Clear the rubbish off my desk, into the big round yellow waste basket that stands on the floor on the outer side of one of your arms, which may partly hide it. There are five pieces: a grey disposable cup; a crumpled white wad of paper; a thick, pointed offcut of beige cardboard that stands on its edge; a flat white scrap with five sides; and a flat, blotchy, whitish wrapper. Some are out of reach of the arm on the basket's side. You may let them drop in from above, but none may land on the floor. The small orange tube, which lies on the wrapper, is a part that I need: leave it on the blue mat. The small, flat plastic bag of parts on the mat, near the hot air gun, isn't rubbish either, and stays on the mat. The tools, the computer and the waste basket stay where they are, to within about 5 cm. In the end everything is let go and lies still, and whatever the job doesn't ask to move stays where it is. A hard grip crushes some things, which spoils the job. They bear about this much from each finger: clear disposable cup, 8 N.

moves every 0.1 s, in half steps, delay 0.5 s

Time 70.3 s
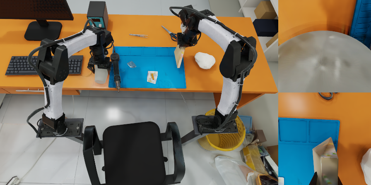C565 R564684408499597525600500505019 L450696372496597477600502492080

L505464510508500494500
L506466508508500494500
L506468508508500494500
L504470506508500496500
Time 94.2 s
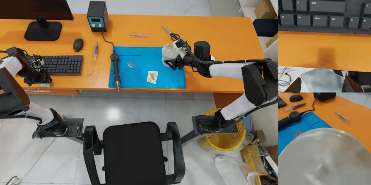C565 R545682390429543556562501578081 L374699357500598521600498507063

hold
R512496497498504500500 L510494501
R520492493498508500500 L518486501
R547492484500516500500 L542470504500502500490
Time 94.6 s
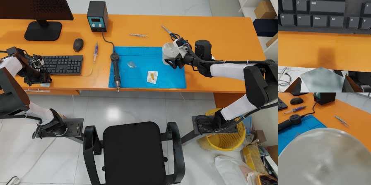C565 R545680391429542556562500578081 L374699357500598521600498507063

R571500478498526500500 L562454503500502498490
R590520471492532498500 L568444506504502500490
R596530469490536497500 L570450508
R598532469488538499500 L574458506502498500490
R596532469488538499500 L576464504
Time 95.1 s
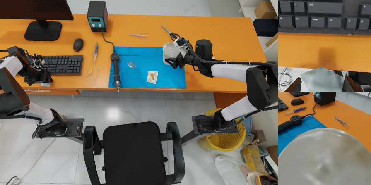C565 R546676390429540558563498578081 L376698358500598519600499505063

R596532471488538501500 L578470504500496498490
R598532469490538501500 L578472504
R596534469488538501500 L578476502502494498490
R594534467488538501500 L578480500502494500490
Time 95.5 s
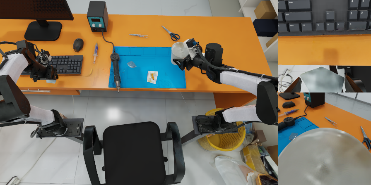C565 R559674385439540569574497567081 L389691359501598520600499499063

R594534467490538501500 L578482500500494500490
R594536467490536501500 L576484500500494500490
R592536467490536501500 L576490502498494500490
R590536465488536501500 L578502500496494500490
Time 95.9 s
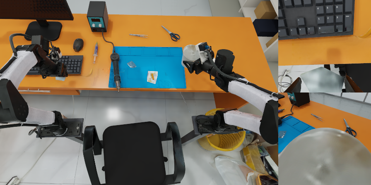C565 R573674380451540578584498554081 L403687361503598520600498495063

R588536465490534501500 L576506498494494502490
R588534467490534503500 L576506500496494502490
R586538465490532503500 L576504502496494502490
R578536464490528503500 L574506502496494502490
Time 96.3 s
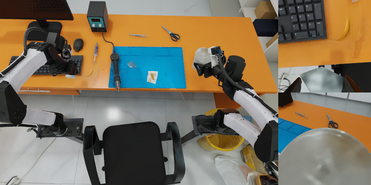C565 R588674376467540585593498537081 L417683363504597523600498491063

R576536464490526503500 L574506504496496502490
R574536464490524503500 L574506502496496504490
R572534466492524504500 L574506502496496504490
R568530464494522504500 L574506502496496504490
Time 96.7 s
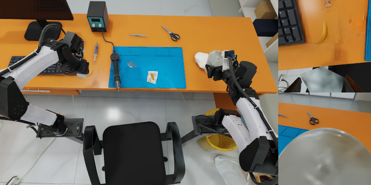C565 R603673371485541590599498517081 L432683364505598522599498488063

R568530462494522504500 L574508502498498504490
R566530461494522506500 L574508502
R562526459494522506500 L572512502496498504490
R562526457494522506500 L572514502496498504490
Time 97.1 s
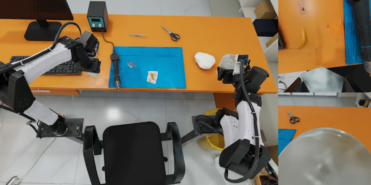C565 R618674366503542591600498498081 L446683366506598521599498485063

R562522457496524506500 L572516502496500504490
R562518455498524506500 L572518500498500506490
R563516451498524506500 L574522502498500506490
R561514451498524506500 L572524502498500506490
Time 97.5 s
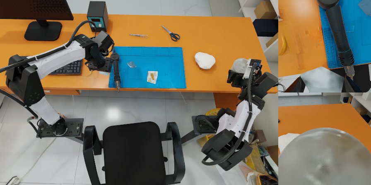C565 R632675359518543589598498481081 L461683367507597521598497482063

R557512447498524506500 L568532504498500506490
R557504445500524504500 L566540504498500506490
R555502443500524504500 L564544501496500506490
R551504441500522504500 L558552499496500508490
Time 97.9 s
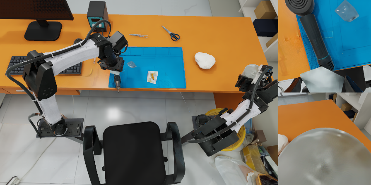C565 R644676351534544583593498463081 L475685369508597521598497479063

R549504437500524504500 L552556499496500506490
R545504438500522502500 L544558498498500506490
R528502461502514502500 L526544497498498506490
R524502467502510502500 L518540499
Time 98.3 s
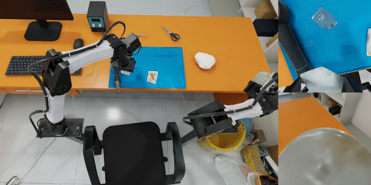C565 R655677341548545576585499447081 L489689371509597521597497476063

R524502467502510502500 L512536501
R526502463502512502500 L510540499
R522502471502510502500 L508542496
R519500477502508500500 L506538494498498506490
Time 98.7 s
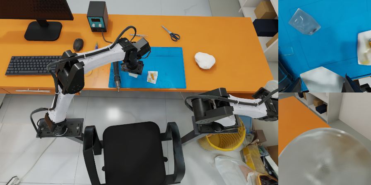C565 R662678331558546567576499435081 L497696371508598519597498474063

R515500483 L502532496498498506490
R511500487 L500530498
R509500490504502502500 L500530498
R506500494 L498534496
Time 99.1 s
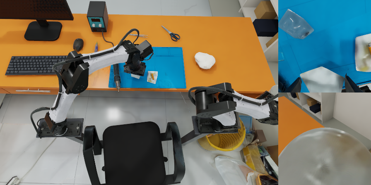C565 R666678325562547563571499430081 L499700372508598520597497475063

R506502494 L492536492498498506490
R506502496 L489540489498498508490
R504502496 L485544487495498510490
R504500498 L483542485495498512490
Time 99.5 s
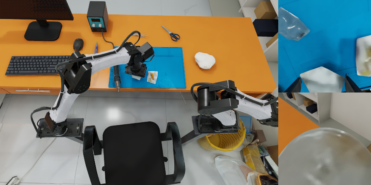C565 R667678323564546561570498428081 L501702372509598520597497475063

R504500498 L483540485495498512490
L483538485493498512490
L483536485493498510490
L483536485495498510490
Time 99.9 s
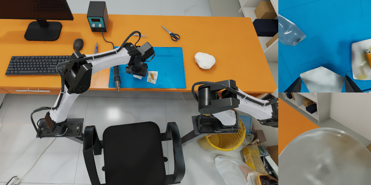C565 R667678323564547561569499428081 L502702373511597522597495475063

L483534485495498510490
L487528487496498508490
L492518494498498506490
L494508496
